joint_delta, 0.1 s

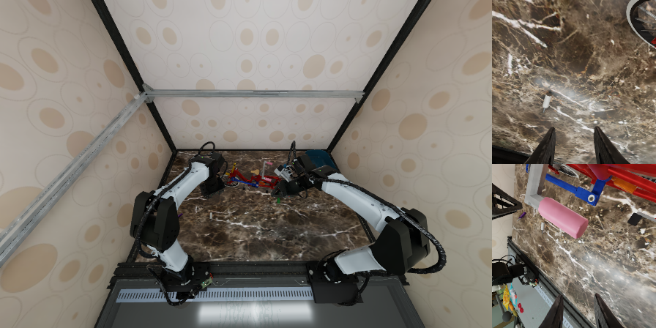R joints 23 88 70 -49 -36 14, 279 -80 182, 6 66 -75, 31 -72 -62, 31. L joints -19 100 80 -69 -2 -46, 309 208 125, 4 2 -100, 46 -89 0, 37. Camera -55 63 793, 65 -1 -76, -1 -100 1

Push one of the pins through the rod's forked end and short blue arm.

R500500500500500500501 L538564508448549650501
